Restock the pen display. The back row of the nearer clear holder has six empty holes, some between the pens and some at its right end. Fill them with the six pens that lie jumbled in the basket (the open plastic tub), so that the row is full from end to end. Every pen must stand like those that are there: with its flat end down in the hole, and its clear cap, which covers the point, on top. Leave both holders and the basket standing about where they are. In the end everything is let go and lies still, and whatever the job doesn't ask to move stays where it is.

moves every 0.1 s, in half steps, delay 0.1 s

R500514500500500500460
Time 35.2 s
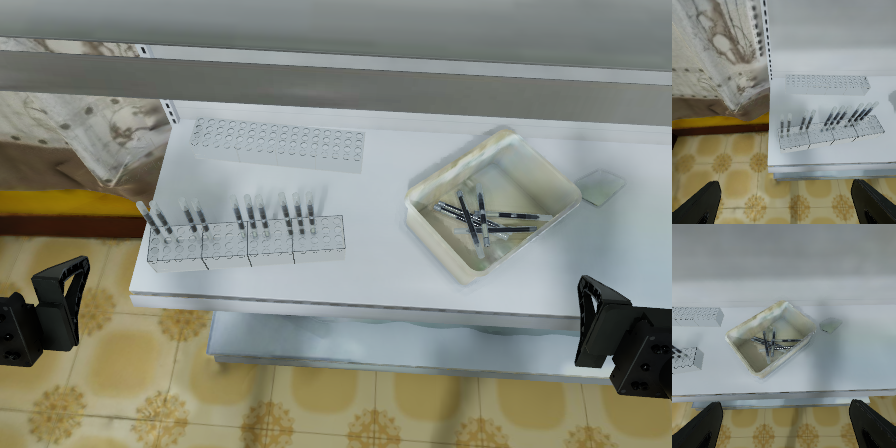C563 R568601286506553585600501492093 L431602293507554584600500492092

R500530502500500500460
R501560512496500502460
R502578520492500503477
R504578538485502506488
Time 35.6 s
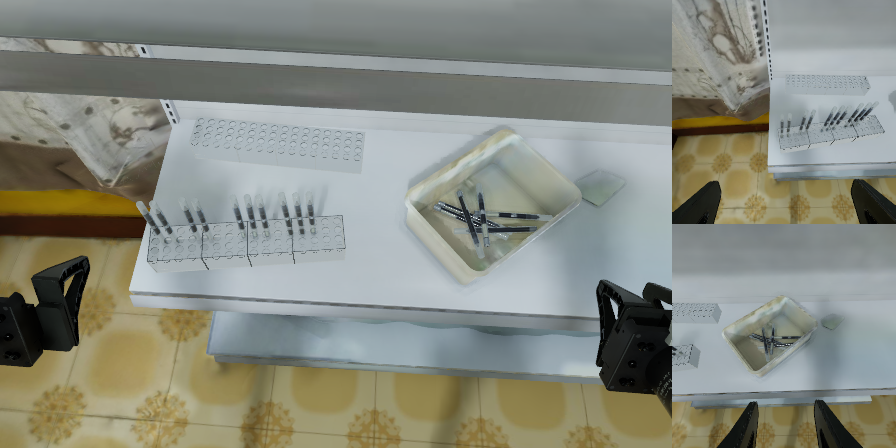C563 R569609289506555583600502492032 L431602293507554584600500492092

R503574556477502509500
R500564585469504510500
R502558600463506510500
R498546617464508506500
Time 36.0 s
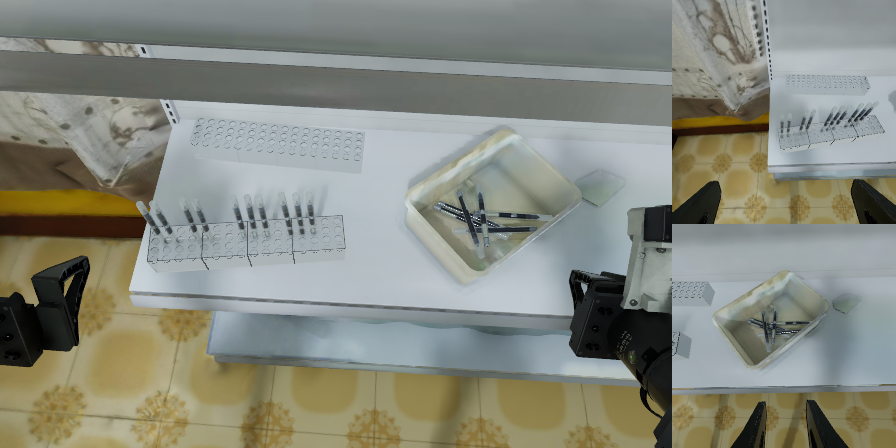C563 R568624300501571571600506493030 L431602293507554584600500492092

R492546622466508504500
R482562621468508500500
R478580617468510498500
R473584600471510495500
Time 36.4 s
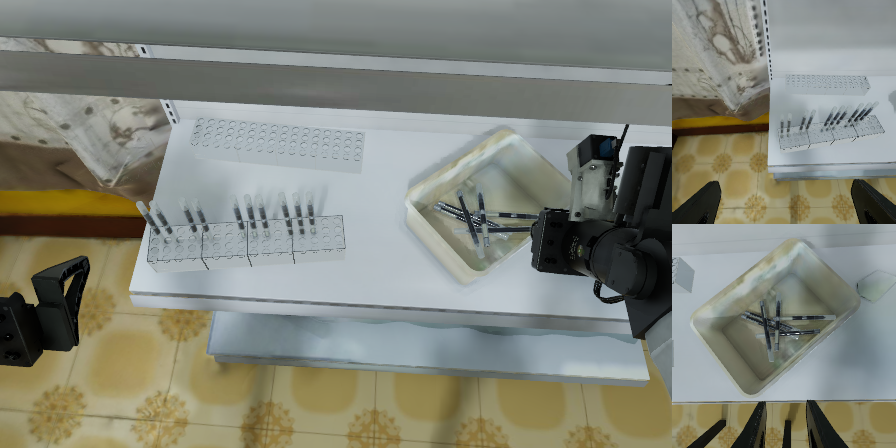C563 R565637320500585553600505492030 L431602293507554584600500492092

R474582588475510493500
R479558563483508494500
R485540548489508493500
R493514529496506496500
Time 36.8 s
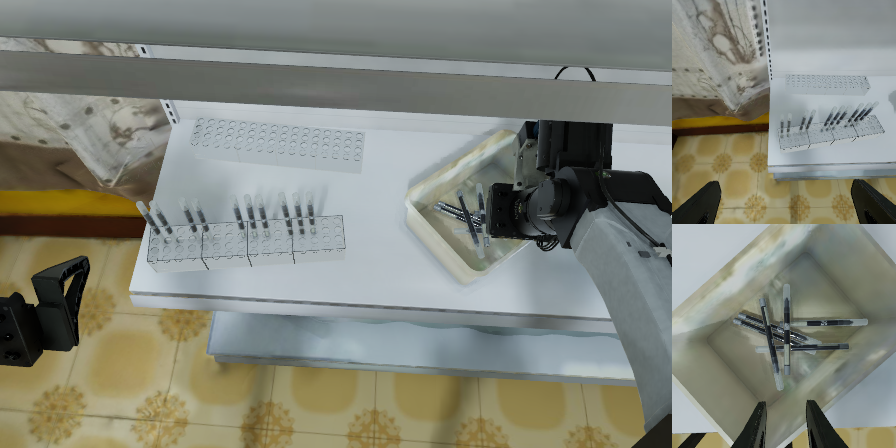C563 R560652330503592539600501491030 L431602293507554584600500492092

R498498520502506498500
R500492514504506498500
R500490514
R498490514
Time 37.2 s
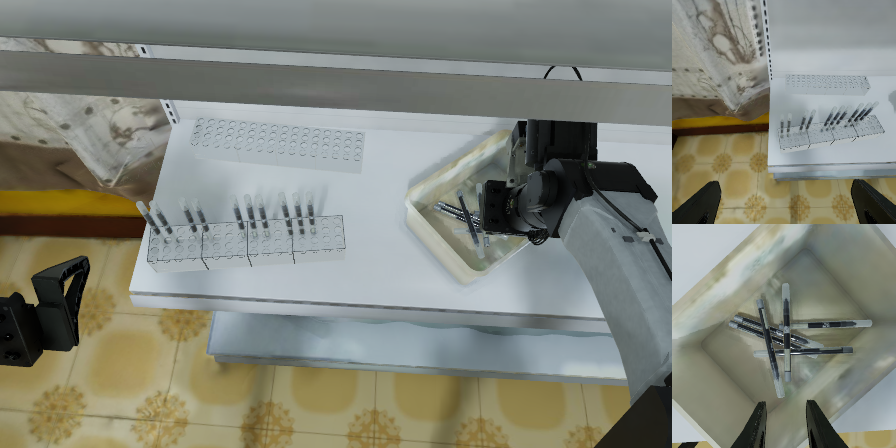C563 R561652331504592538599500489030 L431602293507554584600500492092

R496492515
R497496510
R499500506
hold
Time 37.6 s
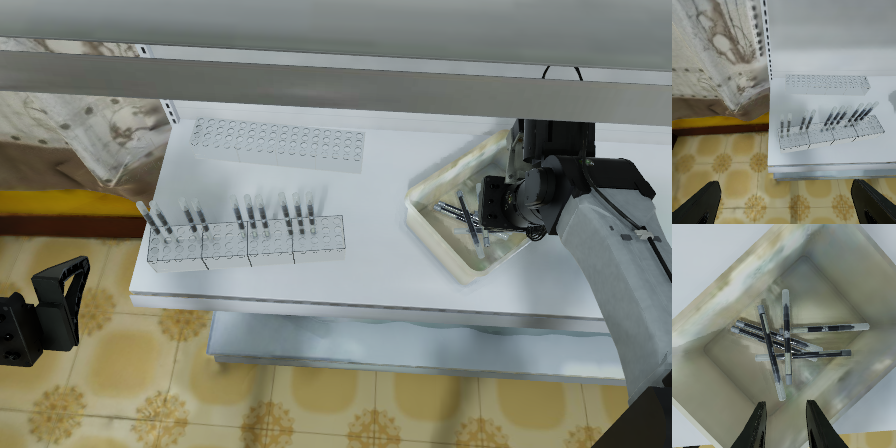C563 R560651332505592539599500488030 L431602293507554584600500492092

hold
hold
hold
R497506508500494500500
R494510515498490500500
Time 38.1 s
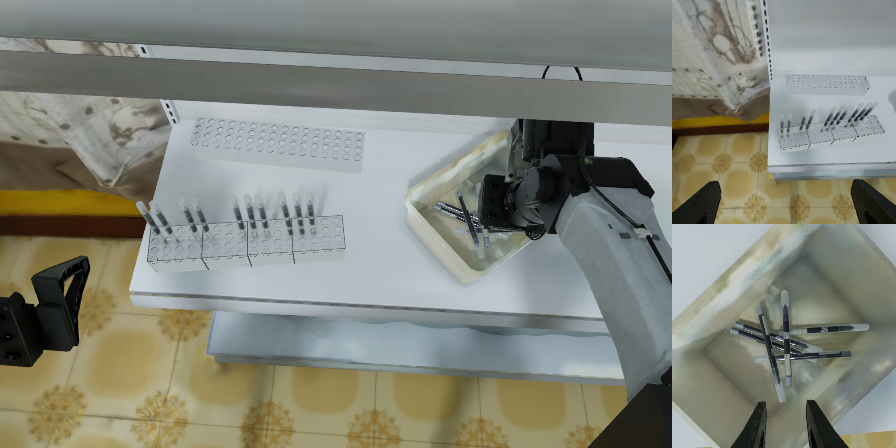C563 R560651333505592540599500487030 L431602293507554584600500492092

R489522527498482500500
R484530536498474500500
R479536541498470502500
R475536541498466502500
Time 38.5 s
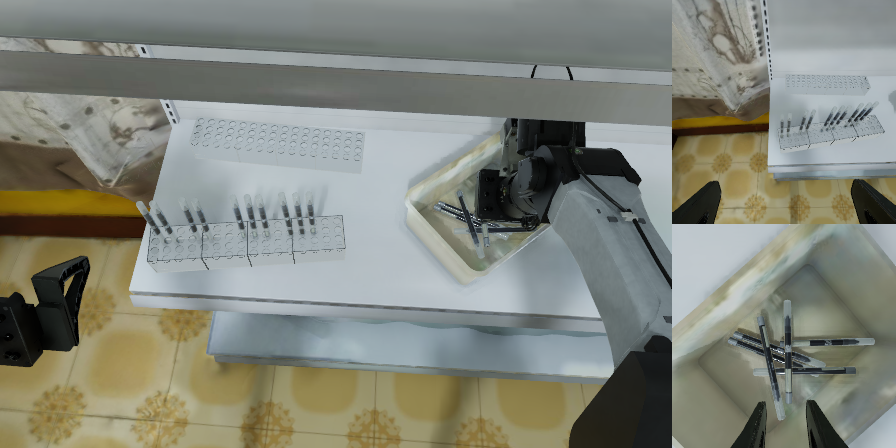C563 R560656339504592539600498494030 L431602293507554584600500492092

R474528533498468504500
R477522527500472504500
R482510514500480504500
R485502506500486504500
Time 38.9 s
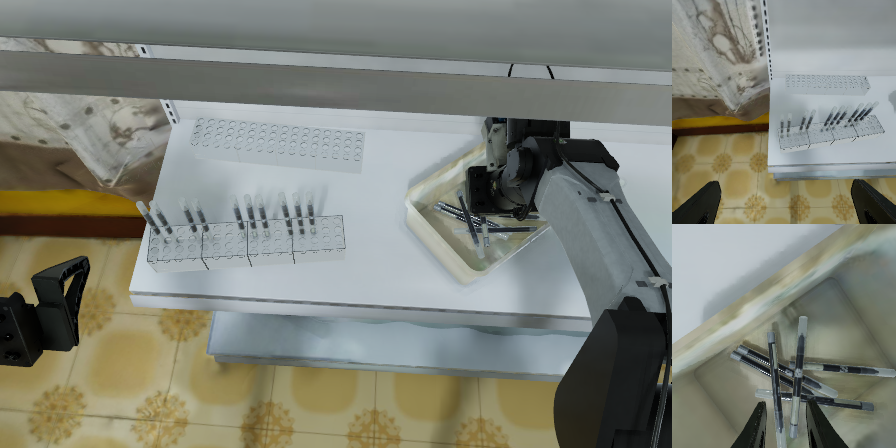C563 R558660343500593538600498504030 L431602293507554584600500492092

R488498501500490504500
R488500499500490504500
R490502499500492504500
R490502499500492504500
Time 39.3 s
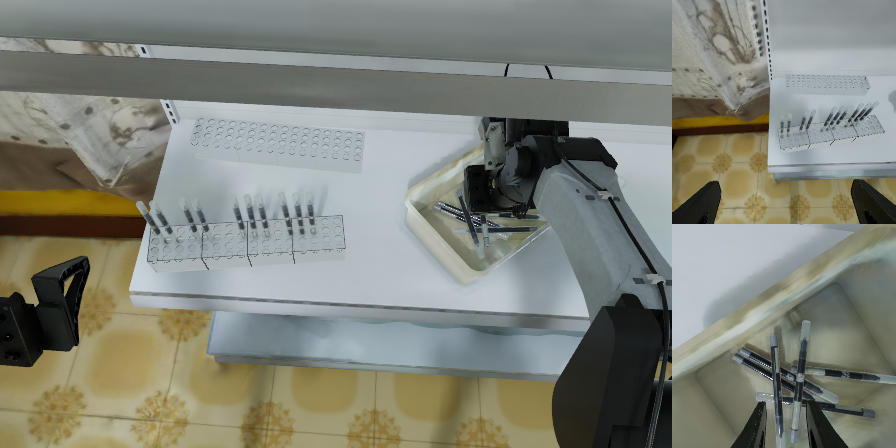C563 R558660344499592538600498506030 L431602293507554584600500492092

R492502499500494504500
R494502499
R498502498
R500502496
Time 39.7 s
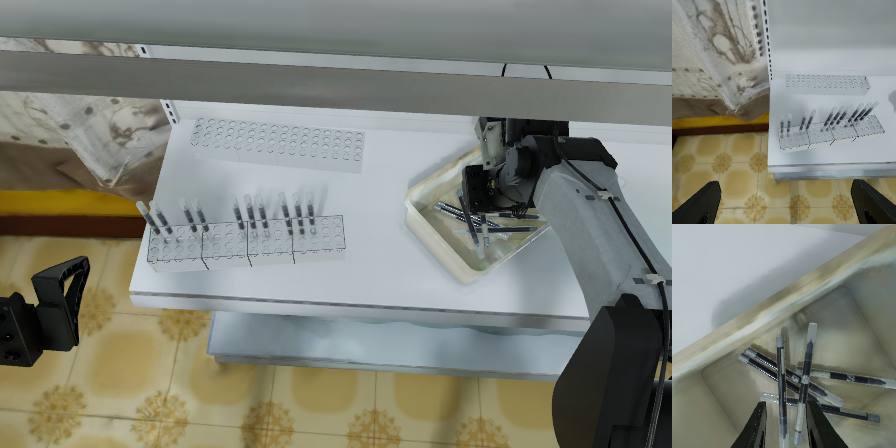C563 R556660344497592539600500509030 L431602293507554584600500492092

R500502496
R502502496
R502502496
R502504496
R502504496
R502504496
R502502496
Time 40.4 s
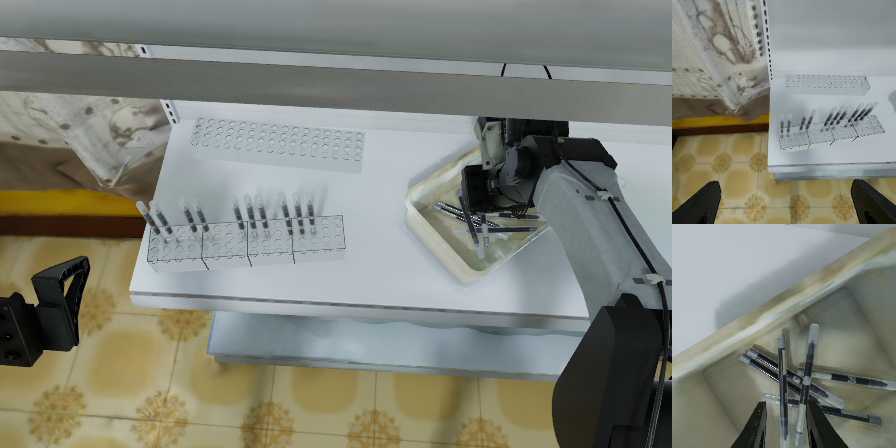C563 R556660344496592539600500509030 L431602293507554584600500492092

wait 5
R498504504
R495512509500498498500
R492528519
R489546529502496500500
R488560534
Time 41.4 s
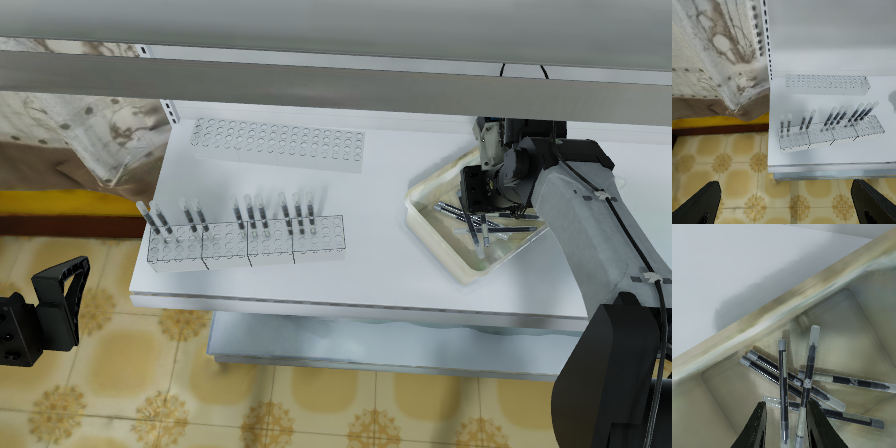C563 R556663346496592540600500510030 L431602293507554584600500492092

R488564532
R487552528500498500500
R489538527
R493524525
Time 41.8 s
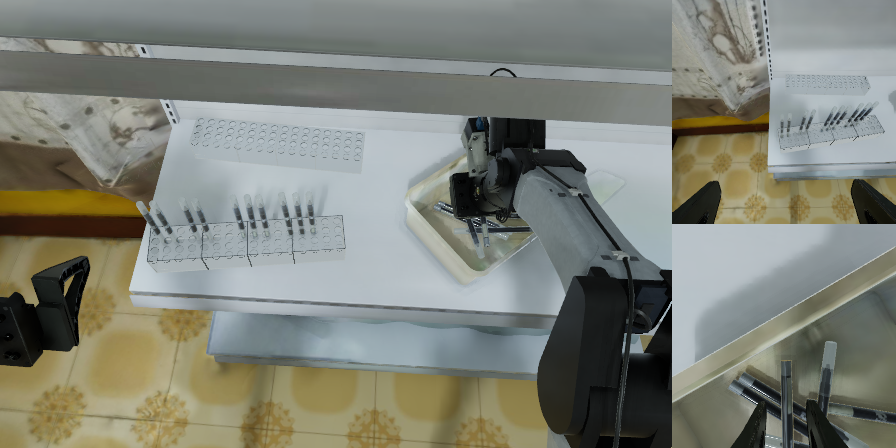C563 R554673349496592539599500511030 L431602293507554584600500492092

R497520523
R499514522
R499508522
R499502522
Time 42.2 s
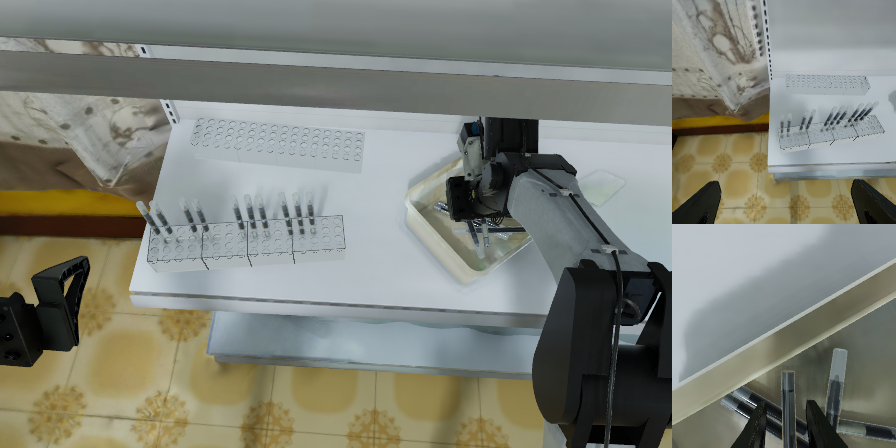C563 R554675349496592538599500511030 L431602293507554584600500492092

R498502518
R498502516
R498502516
R499502512
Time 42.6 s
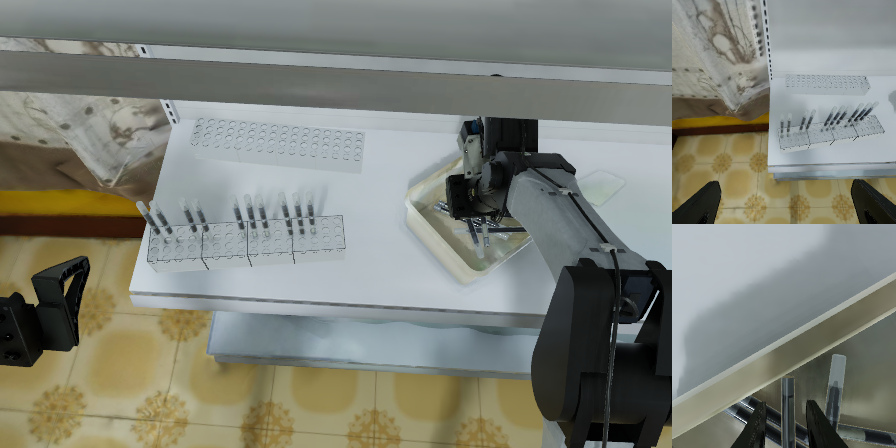C563 R554676351496592539599500511030 L431602293507554584600500492092

R499500508
R498498504
R498496504
R498496502
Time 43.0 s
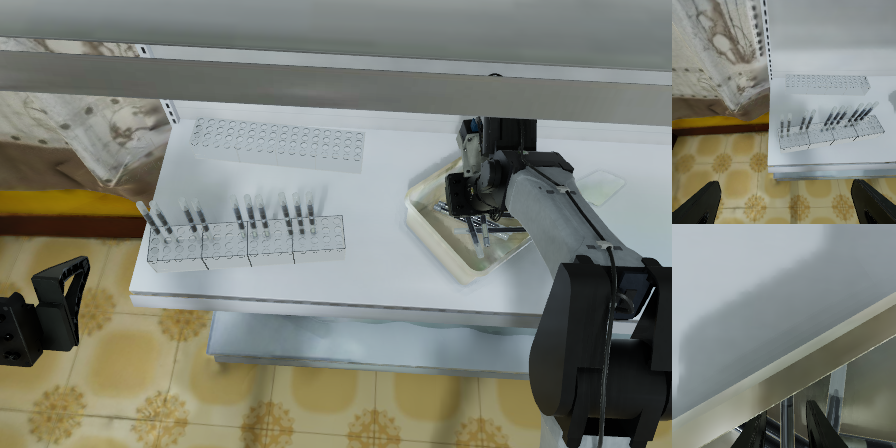C563 R554676352496592540599500511030 L431602293507554584600500492092

hold
hold
hold
R500500500500500500476 L500510500500500500460
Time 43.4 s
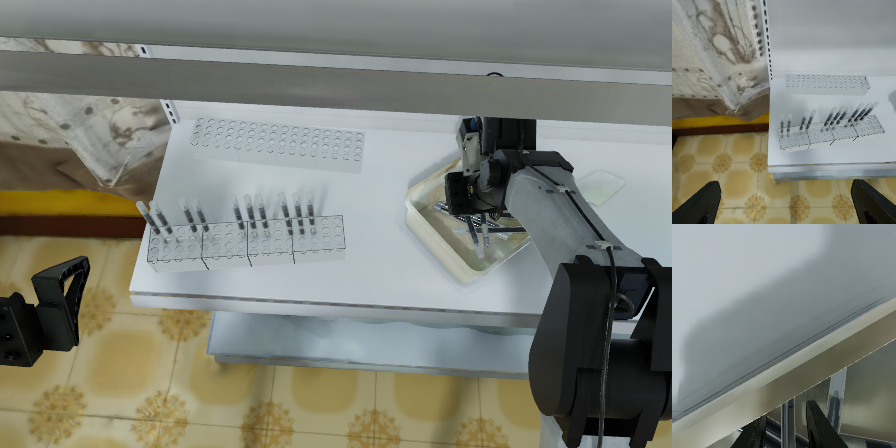C563 R554676352496592540599500511030 L431602293507554584600500492092

R500500500500500500476 L500520500500500500460
R500500500500500500490 L501540506500500498480
L501550508
R501464508504500500500 L510556515501498492500
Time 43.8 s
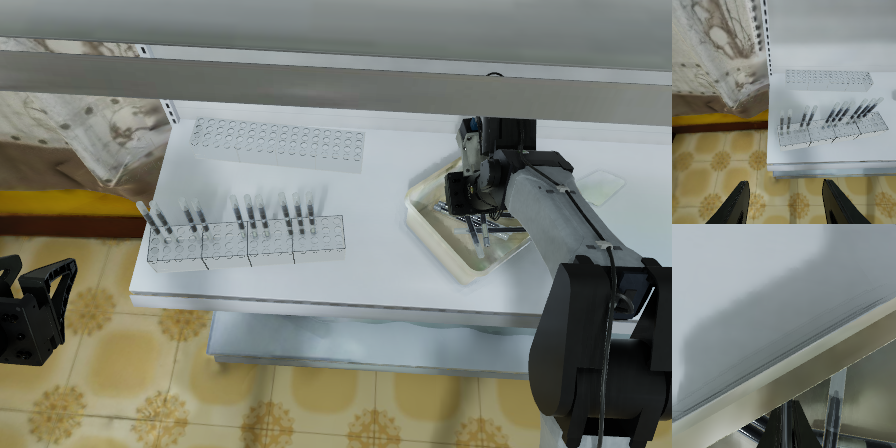C563 R554676352496592540599500511009 L431607293507556583600499492052

R500428516508500499500 L517558522501498488500
R501386512508500499500 L528546533500496480500
R502356502508500499500 L535534542497494472500
R491354493507508505500 L545514555496492466500
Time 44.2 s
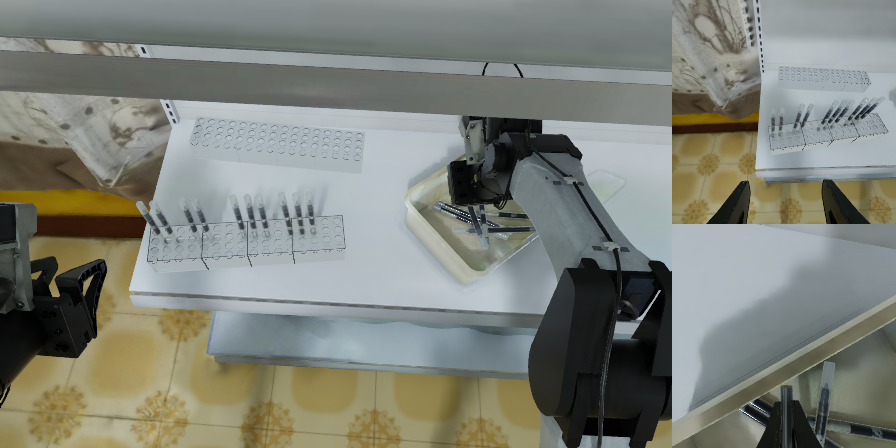C563 R554667352495593537599500511009 L436615299512553584599491491052

R479356492509518511500 L552504564493490461500
R453390491505540526500 L563496571491488457500
R430426488501558540500 L569480576495486454500
R407450481490580554500 L580460581499484454500
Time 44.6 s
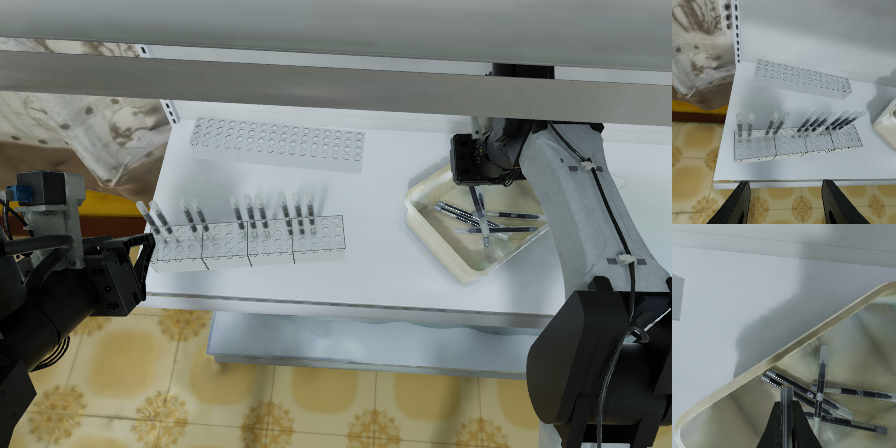C563 R548654352493592537600508499009 L447620310522557579595471494052

R394458472481596565500 L588462578498484452500
R384448473476610569500 L593472574494484450500
R380448472470618572500 L597478569492484451500
R384450469466622570500 L596480561493484455500
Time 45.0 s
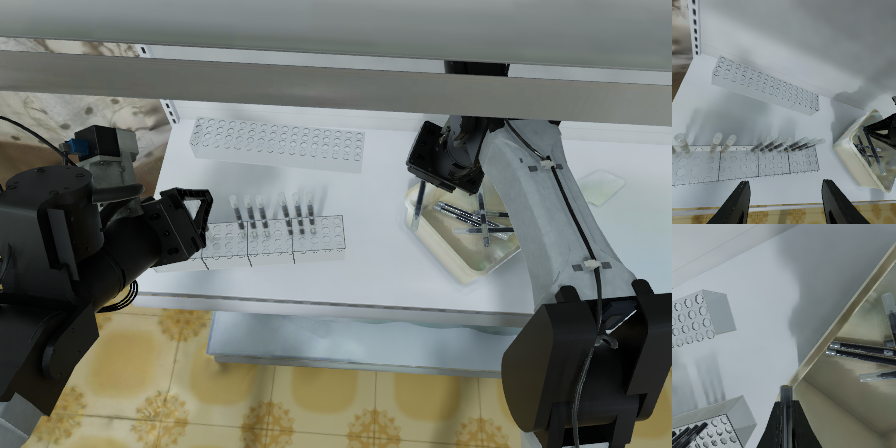C563 R529649347482593532583532454009 L463620321532555578586450500052

R387464465458622567500 L595482555493484457500
R403472461455612560500 L584482545494486462500
R415476466456604552500 L575482540494488466500
R440490473462582539500 L554478532497488474500
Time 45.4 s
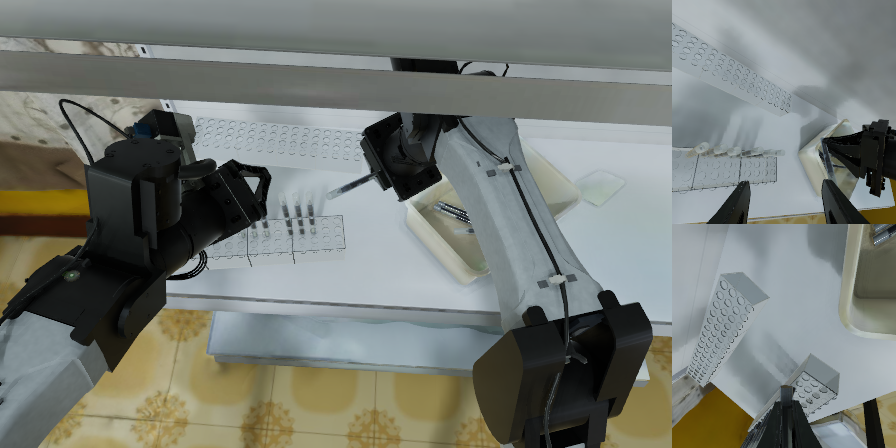C563 R513644342472592528543538418009 L477622327538553575577436506052

R457496479469564530500 L539476526500490480500
R480502486478542519500 L520472520503492488500
R495504491485526512500 L512470517505494493500
R501504494491516505500 L508468515508496497500
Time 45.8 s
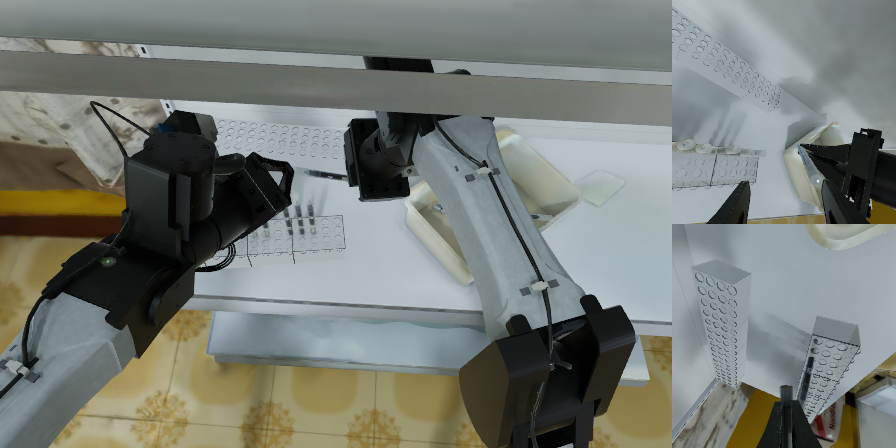C563 R506643339467591526511531405009 L483623329540553575570430512052

R502504496492510503500 L508472515508498497500
R502504496494506503500 L506474515508498499500
R502504496494504503500 L506474513508498499500
R502504496 L505478511506498499500
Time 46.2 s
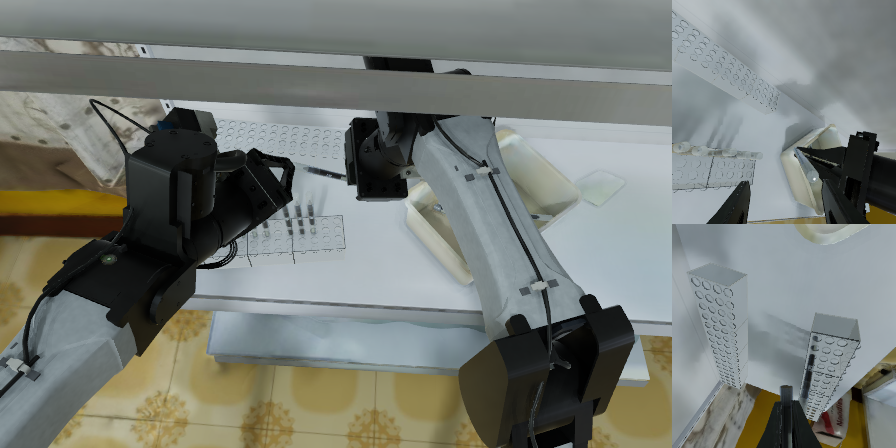C563 R506643339467591525507529405009 L483621330540552576570429512052

R504504498 L503486508
L500494504
hold
hold
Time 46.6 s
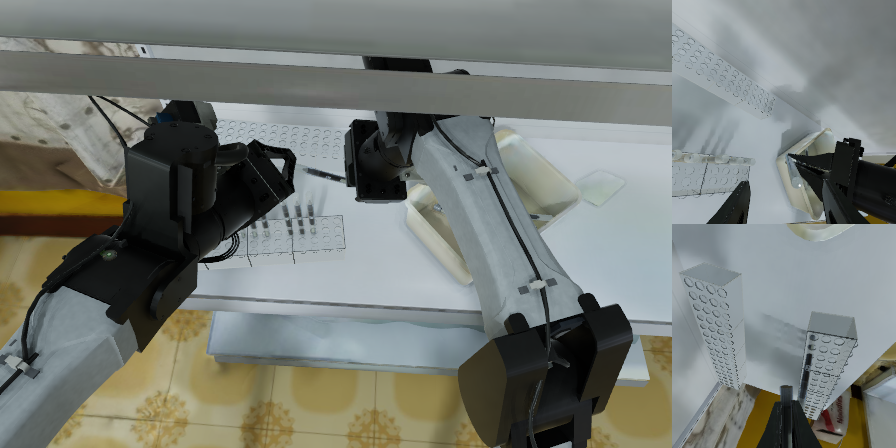C563 R506643339466591524507527404009 L483619331539551577570429511052

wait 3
L506500503500500502500
L513500507500498504500
L523508511501498508477
L530518515501496508477
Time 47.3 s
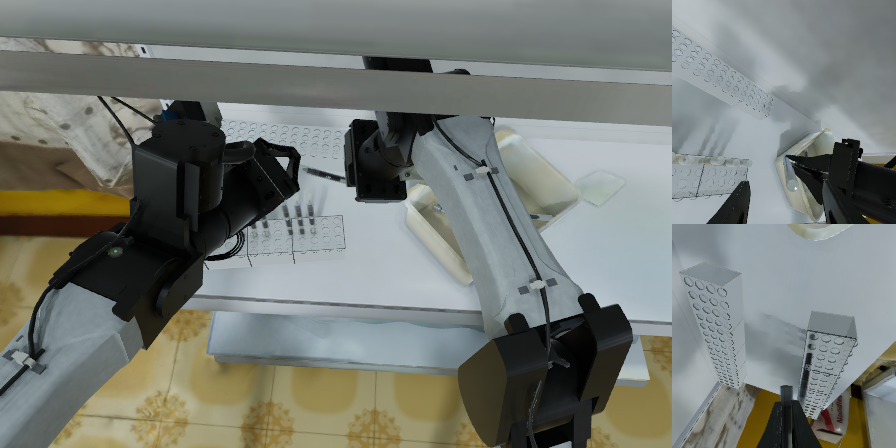C563 R506643339466591524507527404009 L486619332539551577571430511039

L528526515501496506490
L522528514500496504500
L507518509
L500512504
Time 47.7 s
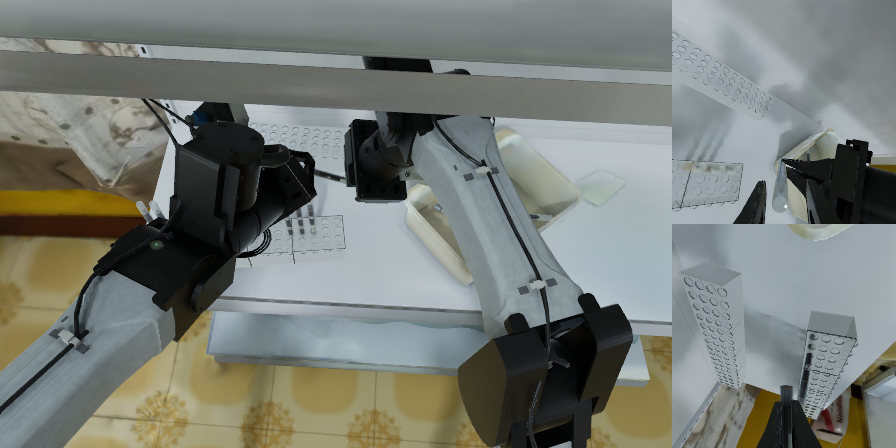C563 R506643339466591524507527404009 L491623334537551577572432511029

L496506500
L498504500
L498506498
L498506498
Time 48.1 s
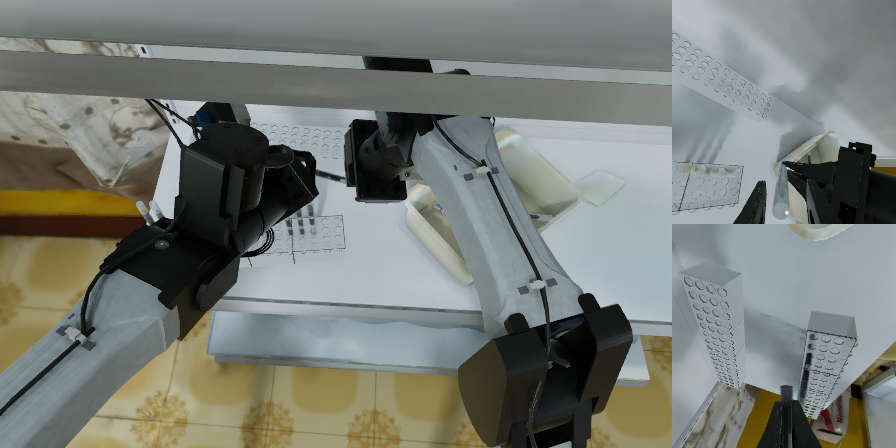C563 R506643339466591524507527404009 L491623334536551578572432511029

L498506498
L498506498
L498506498
L498506498
L498506498
L500506498
L500506498
L498506498
L498506498
L500506498
L500506498
L500506498
L500506498
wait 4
L500500500500500500477
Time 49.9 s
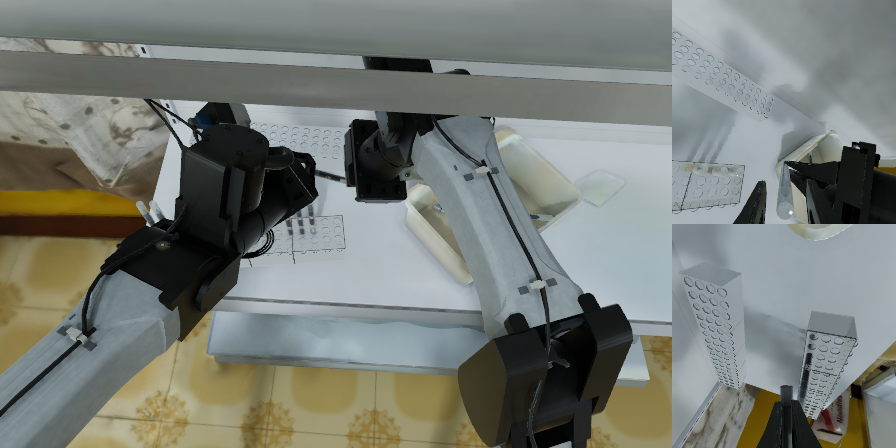C563 R506643339466591524507527404009 L491624334536551578572432511029

L500500500500500500477
L500500500500500500492
hold
hold
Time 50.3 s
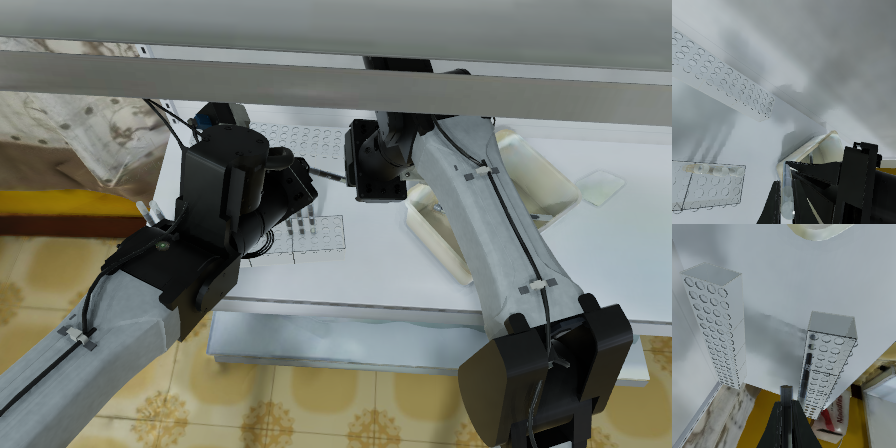C563 R506643339466591524507527404009 L491624334536551578573432512009

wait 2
R500500498
R504490496500500500517 L500498502
R507478493500500500517 L498498502
R521470493503494494511 L479496525499500512500
R536466500509486489500 L459492545501500522500
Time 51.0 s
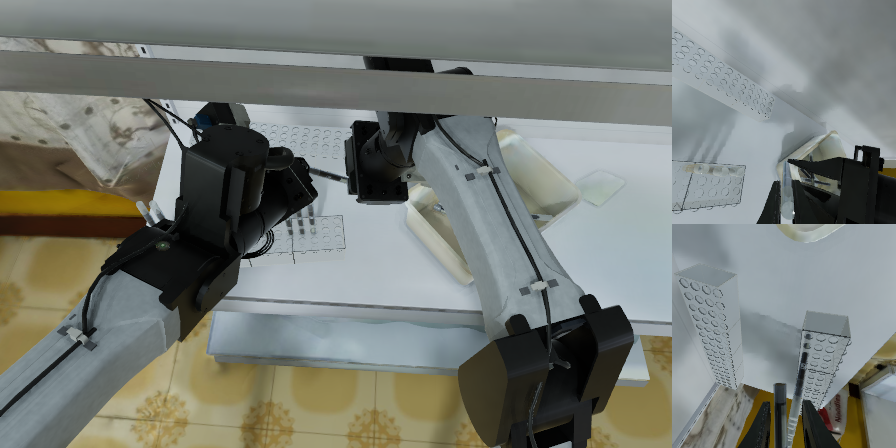C563 R506641337467592522508526404025 L490625334535553577573433512009

R563484507513468476500 L424482571500502538500
R586502510516452464500 L393464587506502548500
R608524513516432450500 L370458576505508558500
R622540514515416440500 L357466555501512564500
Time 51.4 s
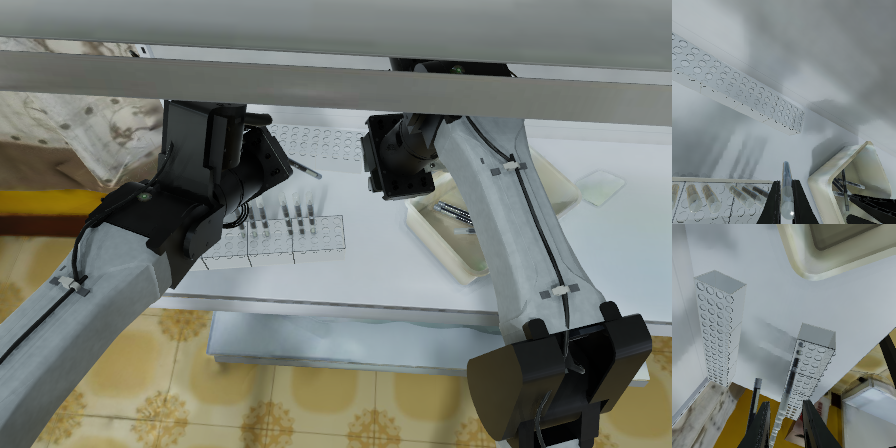C563 R517640337474594520529528408025 L475626344521564574586451517009

R634544508510402434500 L351474519498516567500
R643542501504392431500 L348480494494518565500
R644536495494388434500 L366486469491520557500
R640534492489386437500 L382478457492520551500
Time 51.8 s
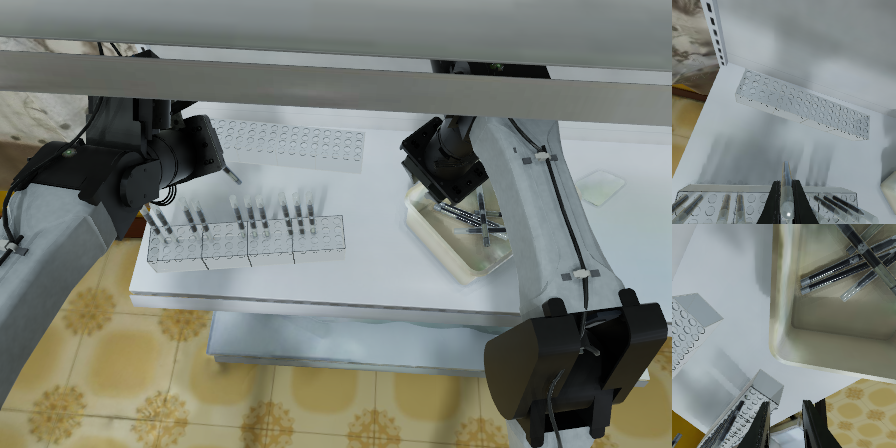C563 R537646336493599513574514434025 L451630344505575565597481515009

R628536491484394446500 L422476457494516537500
R615536486478402452500 L451482457493512527500
R593548483475422463500 L473500463488508518500
R575560485474440471500 L480514466485504510500
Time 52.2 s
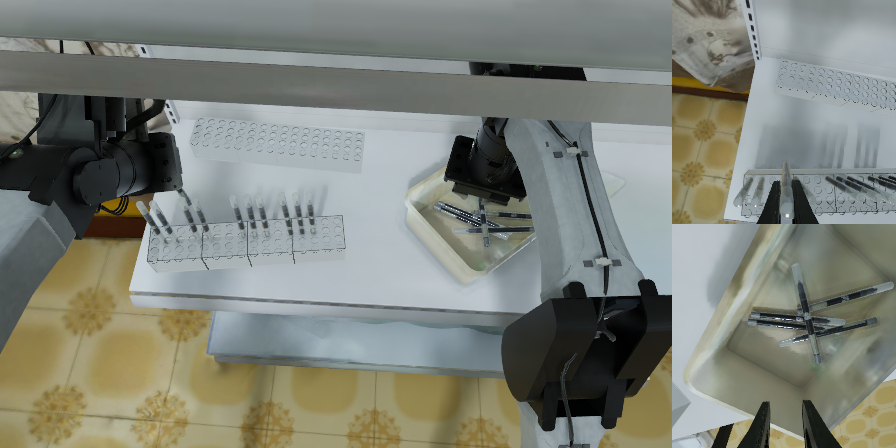C563 R554651335510599507597492476025 L443631338499580560600496508009

R549558486480462480500 L483510474489500507500
R531552490484478488500 L483508478491500505500
R519534492491488491500 L484504484493498505500
R515520492493494495500 L485500490
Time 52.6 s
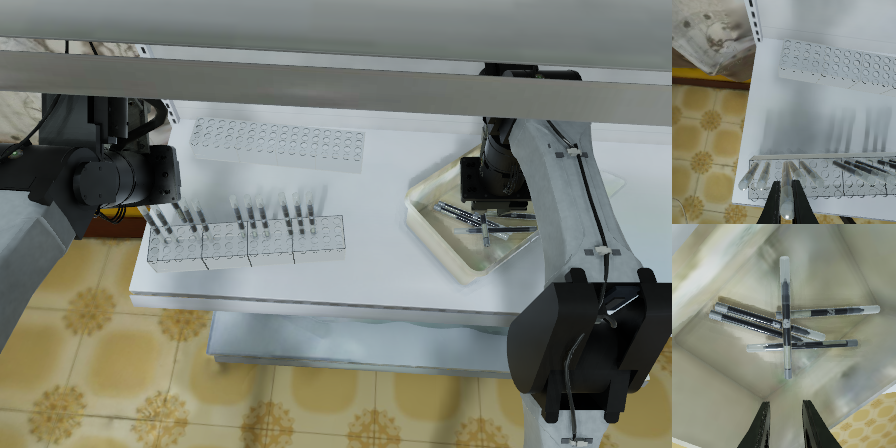C563 R559657335515599502599485492025 L443633335498583555600498507009

R515514492495498495500 L485498494
R515512492495500495500 L487496495
R513512492495500495500 L487496495
R513512492495500495500 L487496495
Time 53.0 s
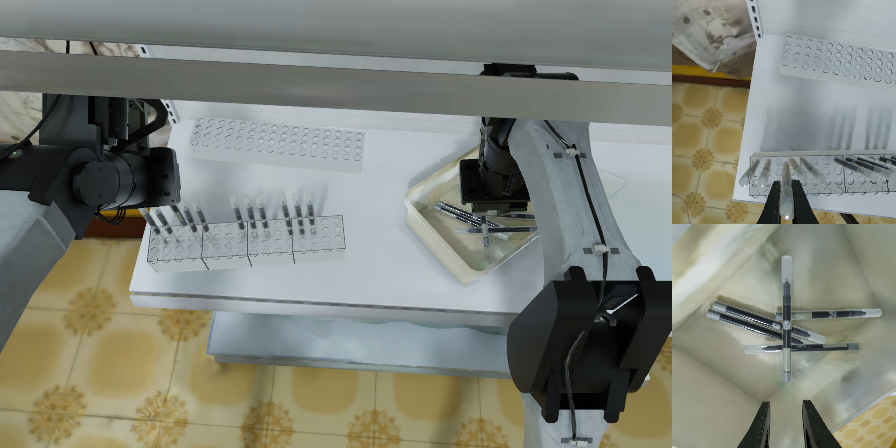C563 R559658335516599501599484494025 L442633334498584554600498507009

R511510495 L488494497
R508506497 L490494499
R504504500 L494492501
L498492500
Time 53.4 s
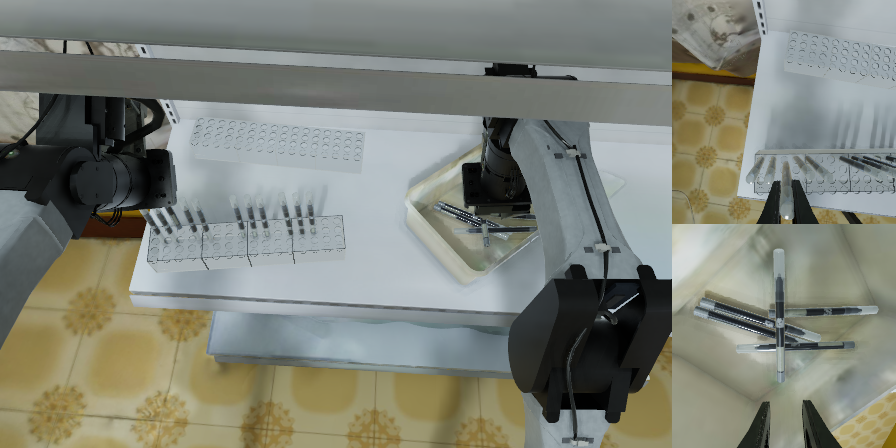C563 R561659334518598500598482494025 L441633334496584554600499508009

L500492502
L500492502
L500492502
L500492502
L500492502
L500492502
L500492502
L500492502
L500492502
L502494502
L500496500
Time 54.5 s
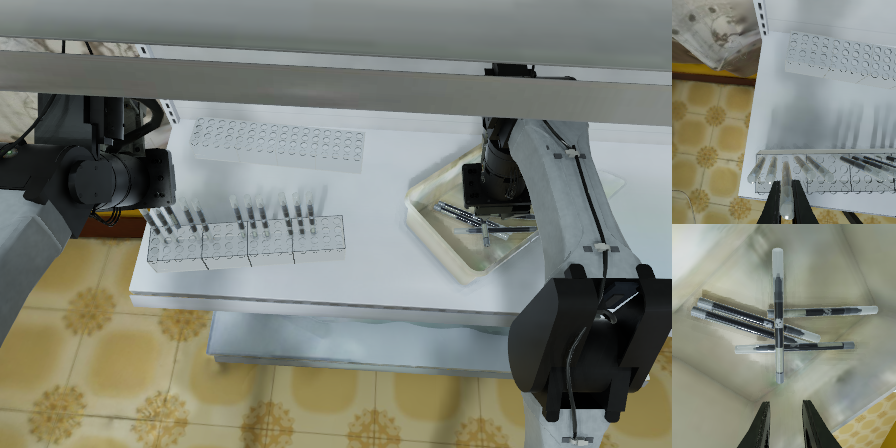C563 R561659334518598500598482494025 L441633334496584554600500508009

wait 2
R502512502502502502500 L500500500500504502500
R507526505502502504500 L500504500500506504500
R508542503503502506500 L500510502498504504500
R509548505503502510500 L500520504496504502500
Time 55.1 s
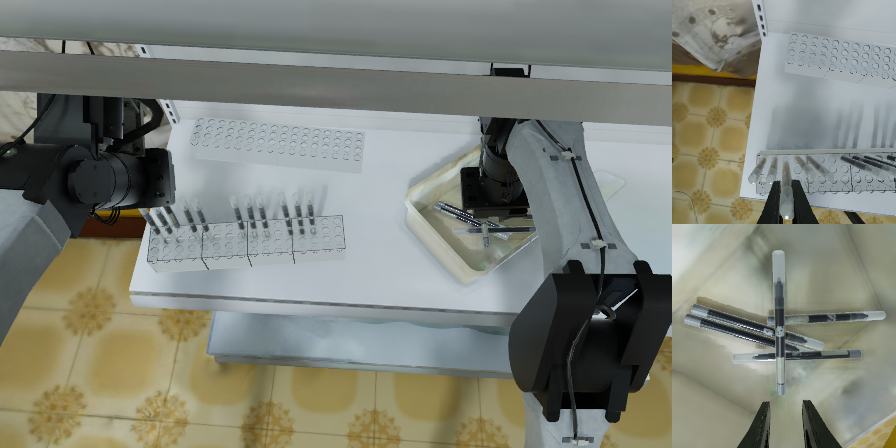C563 R562665335518598501598482493025 L441633334496584554600501506009

R502542498501502510500 L501530506494502501500
R496530498503500510500 L499542508492502501500
R492522499503500508500 L499552512490500501500
R490512499503500506500 L502562514488500501500
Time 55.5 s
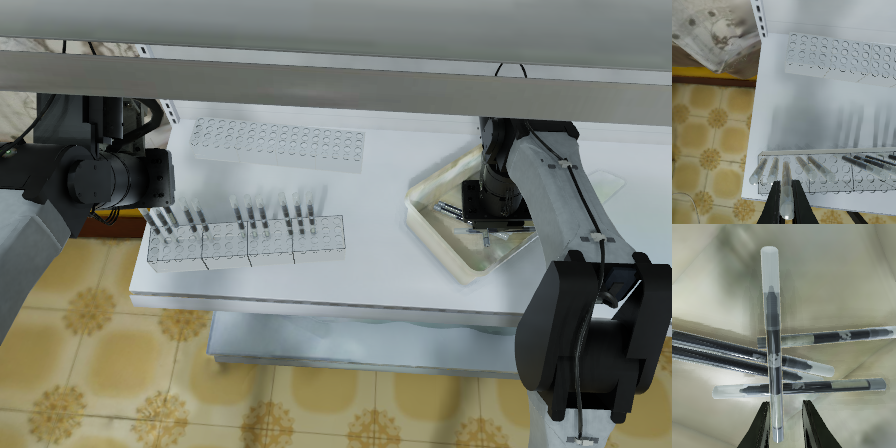C563 R563674335516599501598484492025 L441633334496584554600501506009

R490500503 L501556510488500501500
R490502501 L501544508490500501500
R490502501 L503534506494500501500
R490502499 L501530506
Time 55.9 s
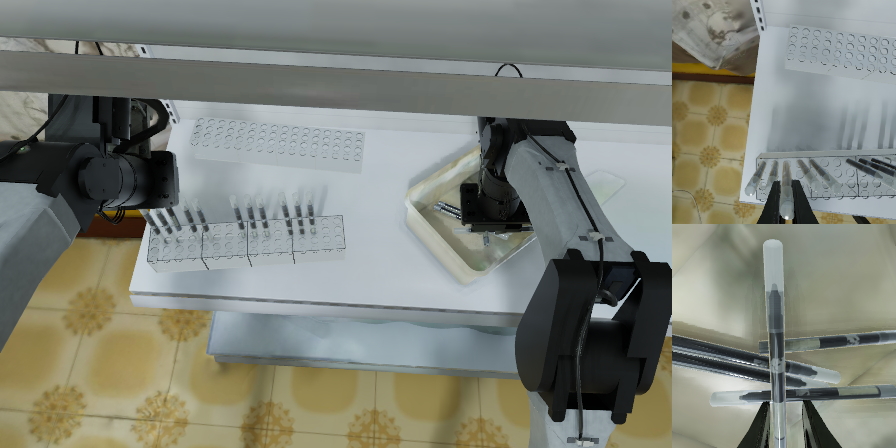C563 R563674335516599502598484492025 L441636335496585552600502506009

R490502499 L503530506494500501500
R490502499 L502532504494500501500
R490502499 L500528504494500501500
R490502499 L502522500
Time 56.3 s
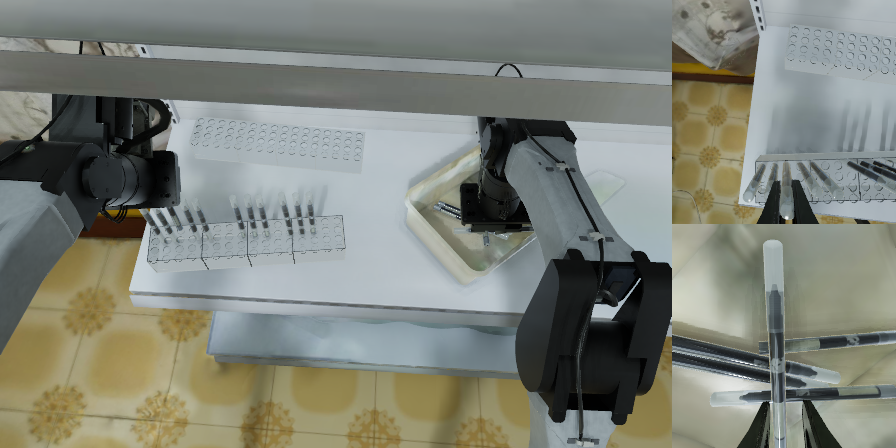C563 R563674335516599502598484492025 L441638336496585552600502506009

R490502499 L502522498
R490502499 L502522498
R490502499 L502520496494500501500
R490502499 L502520496494500501500
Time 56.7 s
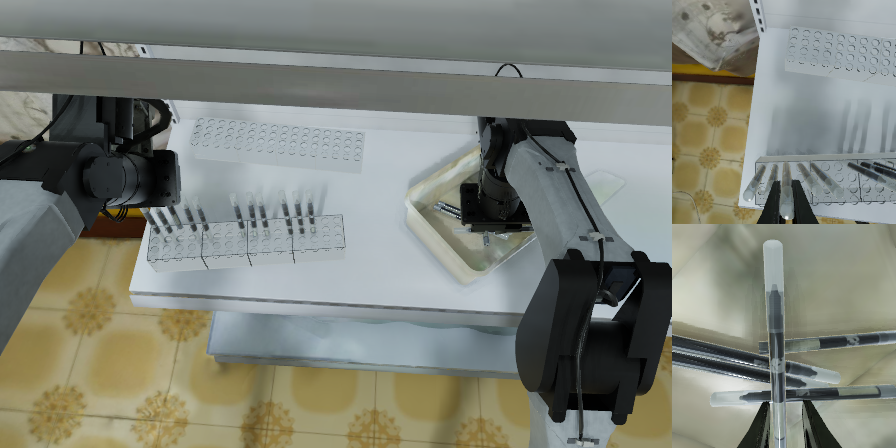C563 R563674335516599502598484492025 L441638336495585552600502506009

R490502499 L500520496494500501500
R490502499 L500520496494500501500
R490502499 L500520496494500499500
R490502499 L502520496494500499500
R490502499500500504481 L502494496502500500500
R490502499500500504481 L502468498508500499500
R492502497500500504492 L502452496514500498500
R494500497 L501436494518500498500
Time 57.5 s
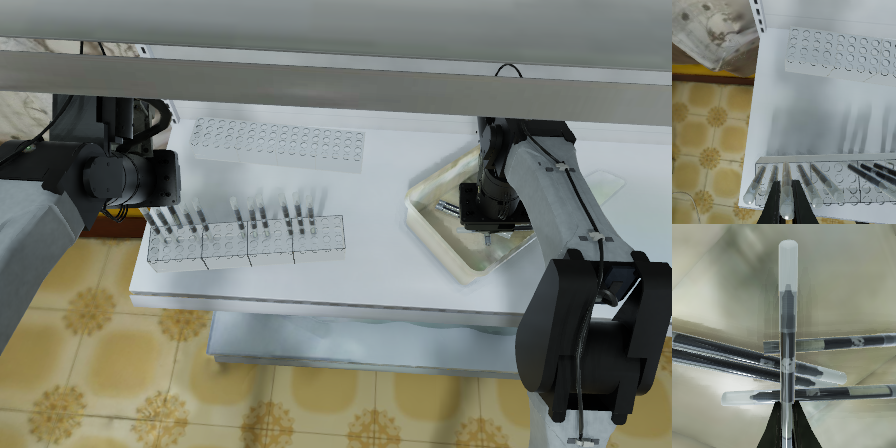C563 R563675336515599503599485492009 L441638337495585552600502506009

R496500496 L501428490518498498500
R496500496 L500422486520498496500
R496500496 L500428486518496496500
R496500496 L500436484515496494500
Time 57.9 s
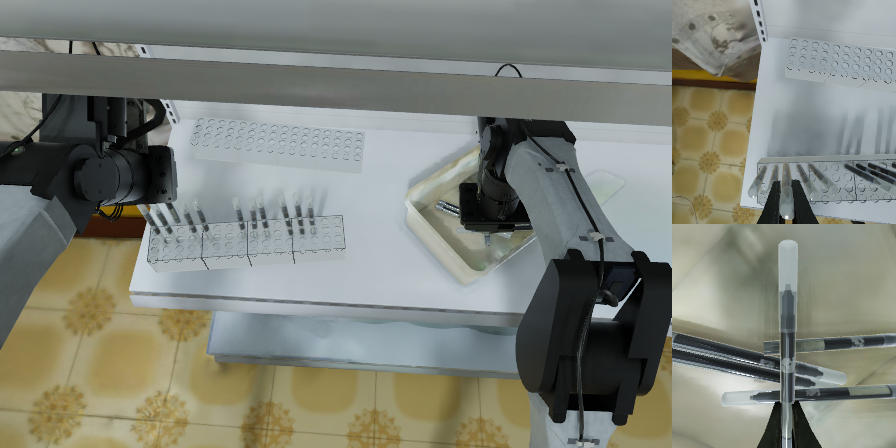C563 R563675336515599503599485492009 L441632336496583556600501506009

R496500496 L500454486509496495500
R496500496 L501470488504498498500
R496500496 L501486488500498498500
R496500496 L501496490498498498500
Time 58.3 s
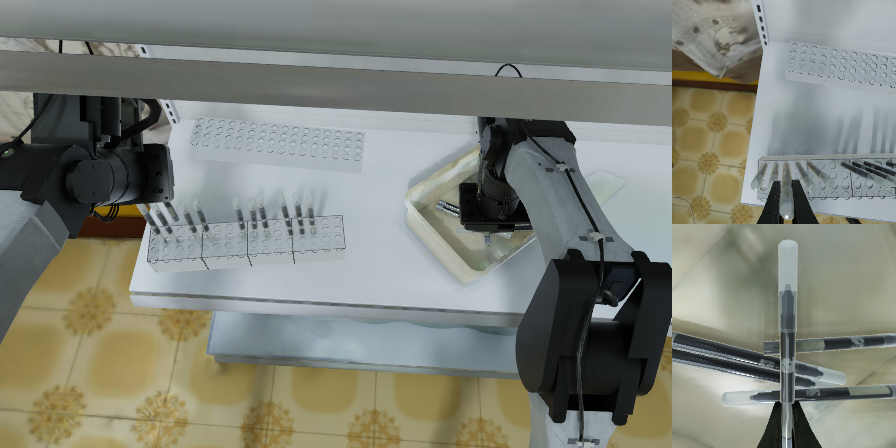C563 R563675336515599503599485492009 L441632335496583556600501507009

R496500496 L501500492496498498500
R496500496 L501504492
R496500496 L502502496
R496500496 L502494496
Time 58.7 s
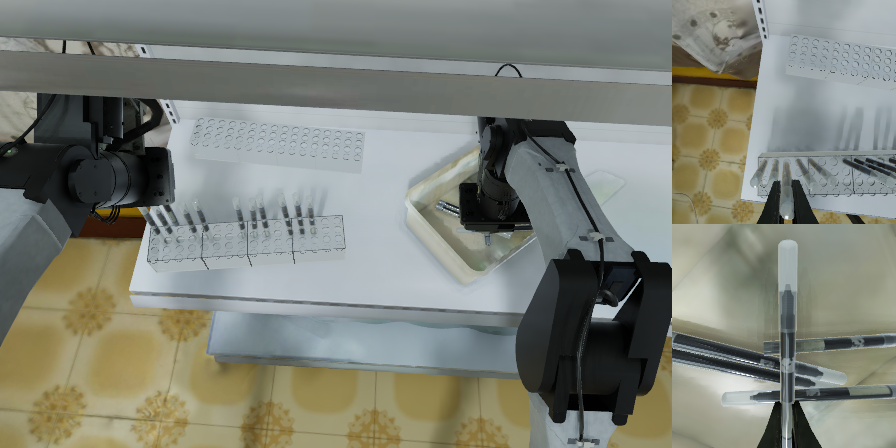C563 R563675336515599503599485492009 L440633335496584554600501507009

R496500496 L502492496
R496500496 L502492496
R496500496 L502492496
R496500496 L502492496
R496500496 L500492496
R496500496 L500492496
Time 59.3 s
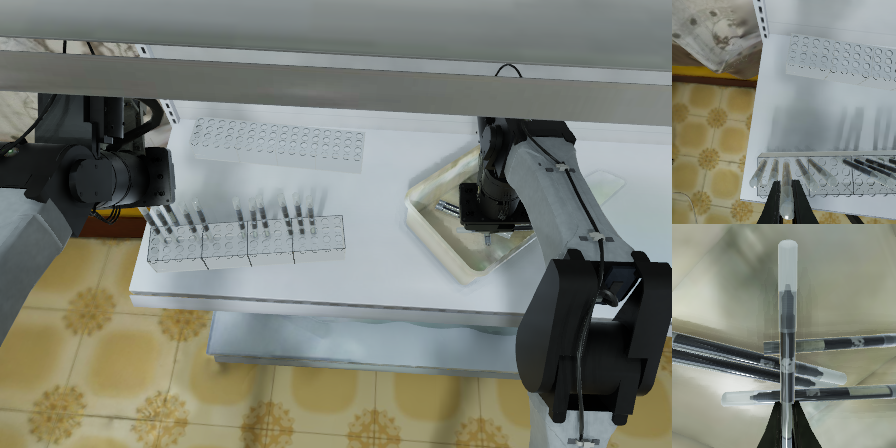C563 R563675336515599503599485492009 L440633335496584554600501507009

R496500496 L500492496
R496500496 L502492498
R496500496 L500492498
R496500496 L500492498
R496500496 L500492498
R496500496 L500492498
R496500496 L500492498
R496500496 L500492498
R496500496 L500494500
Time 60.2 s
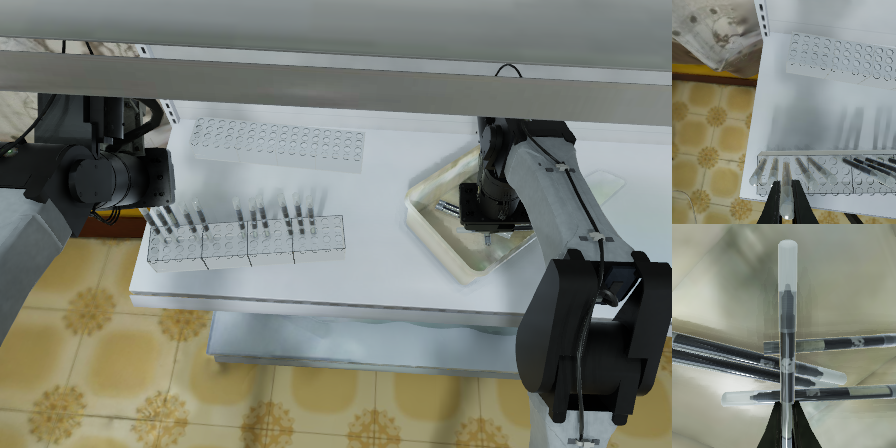C563 R563675336515599503599485492009 L440633334496584554600500508009

R496500496
R496500496
R496500496
R496500496 L500504500498500500500
R496500496 L500506500
R496500496 L498514502496500500500
